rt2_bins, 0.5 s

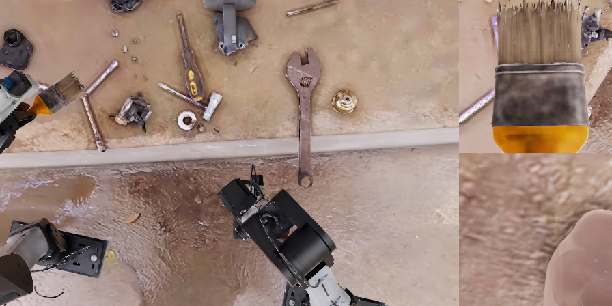R 143 -110 90, -2 -2 -100, 20 -98 2, 6. L 236 346 466, 46 -40 -79, -64 -77 1, 19. Camera 74 -63 1467, 17 4 -99, 21 -98 0

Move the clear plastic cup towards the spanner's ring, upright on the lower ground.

0 128 128 127 127 128 128 150 128 128 128 128 128 128 255
